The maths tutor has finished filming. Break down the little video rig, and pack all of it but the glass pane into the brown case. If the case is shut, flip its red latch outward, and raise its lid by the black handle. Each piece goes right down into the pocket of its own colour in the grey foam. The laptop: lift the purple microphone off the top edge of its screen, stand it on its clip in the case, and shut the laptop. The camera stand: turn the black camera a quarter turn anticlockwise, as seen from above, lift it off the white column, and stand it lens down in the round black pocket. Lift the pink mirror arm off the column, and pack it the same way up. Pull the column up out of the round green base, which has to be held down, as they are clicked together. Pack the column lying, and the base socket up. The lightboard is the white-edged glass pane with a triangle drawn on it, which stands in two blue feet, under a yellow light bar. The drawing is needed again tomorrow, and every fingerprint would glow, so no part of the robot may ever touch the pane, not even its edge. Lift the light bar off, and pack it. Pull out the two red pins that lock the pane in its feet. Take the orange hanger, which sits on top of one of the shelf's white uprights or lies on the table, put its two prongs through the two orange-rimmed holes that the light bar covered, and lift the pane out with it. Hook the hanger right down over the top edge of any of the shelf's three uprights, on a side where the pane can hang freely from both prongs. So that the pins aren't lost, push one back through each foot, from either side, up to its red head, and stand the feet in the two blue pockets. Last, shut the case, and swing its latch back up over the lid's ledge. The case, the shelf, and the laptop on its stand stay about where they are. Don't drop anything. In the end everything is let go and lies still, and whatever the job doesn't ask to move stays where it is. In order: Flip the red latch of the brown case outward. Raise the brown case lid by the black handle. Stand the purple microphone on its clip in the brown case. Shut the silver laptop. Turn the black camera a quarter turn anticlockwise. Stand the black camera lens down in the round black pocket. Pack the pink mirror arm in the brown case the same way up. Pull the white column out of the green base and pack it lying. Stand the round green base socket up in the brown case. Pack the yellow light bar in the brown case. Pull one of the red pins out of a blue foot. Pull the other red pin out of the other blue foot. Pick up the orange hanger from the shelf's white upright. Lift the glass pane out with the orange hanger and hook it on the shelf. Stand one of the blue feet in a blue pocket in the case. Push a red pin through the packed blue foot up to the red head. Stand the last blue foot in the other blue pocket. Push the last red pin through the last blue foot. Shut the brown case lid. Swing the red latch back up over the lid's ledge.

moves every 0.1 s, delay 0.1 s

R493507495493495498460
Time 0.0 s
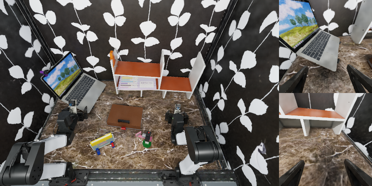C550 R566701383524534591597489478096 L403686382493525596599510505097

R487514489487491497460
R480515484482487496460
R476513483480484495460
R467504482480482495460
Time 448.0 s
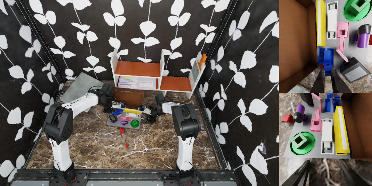C550 R507718378429570507510501599070 L461703386535591522490527404016

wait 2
L499507500499499502490
L499512500498498503490
L499513501498498503490
L499512502499498502490
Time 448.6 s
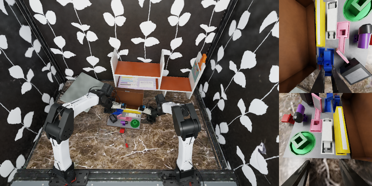C550 R507718378429570507510501599070 L461705386534592521490526404016

L498509503
L498507503
L498509501
L497512499
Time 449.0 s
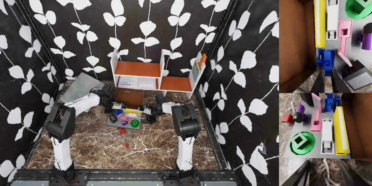C550 R507718378429570507510501599070 L462707387534592521490526404016

L497514497499498502490
L496516496498498503490
L496514495498498503490
L495511496498498503490
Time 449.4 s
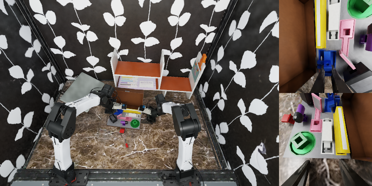C550 R507718378429570507510501599070 L462709388535591522490526404016

L495509495499498502490
L495509496499498502490
L495508495498498503490
L496507496498498503490
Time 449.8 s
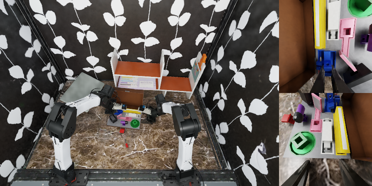C550 R507718378429570507510501599070 L462710388534591522490526404016

L496506496499498502490
L496506496
L498504497
L498503497
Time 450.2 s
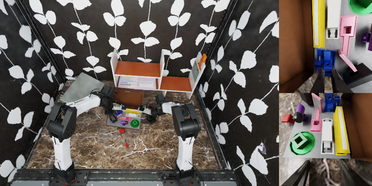C550 R507718378429570507510501599070 L461710388533592522491526404016

L495503496
L491503494
L490503493
L489503491
